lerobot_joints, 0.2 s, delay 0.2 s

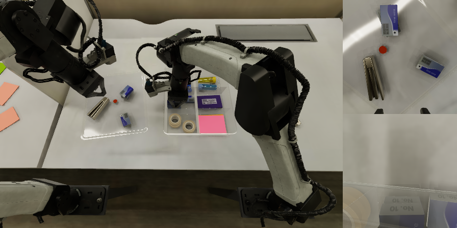R joints 38 142 122 -77 -13 -53, 332 -7 31, -24 10 -96, 97 1 -24, 29. L joints -12 91 78 -68 5 25, 306 229 165, 15 -12 -98, -60 -80 1, 33. Camera 51 1 548, 42 1 -91, 1 -100 -1
{"right_j1.pos": 37.6, "right_j2.pos": 142.0, "right_j3.pos": 121.9, "right_j4.pos": -77.5, "right_j5.pos": -13.3, "right_j6.pos": -53.3, "right_grip.pos": 30, "left_j1.pos": -12.4, "left_j2.pos": 90.7, "left_j3.pos": 78.4, "left_j4.pos": -67.8, "left_j5.pos": 5.1, "left_j6.pos": 24.6, "left_grip.pos": 35}

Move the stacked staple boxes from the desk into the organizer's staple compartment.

{"right_j1.pos": 37.8, "right_j2.pos": 142.0, "right_j3.pos": 120.8, "right_j4.pos": -75.9, "right_j5.pos": -13.1, "right_j6.pos": -53.7, "right_grip.pos": 14, "left_j1.pos": -12.4, "left_j2.pos": 90.7, "left_j3.pos": 78.4, "left_j4.pos": -67.8, "left_j5.pos": 5.1, "left_j6.pos": 24.6, "left_grip.pos": 34}
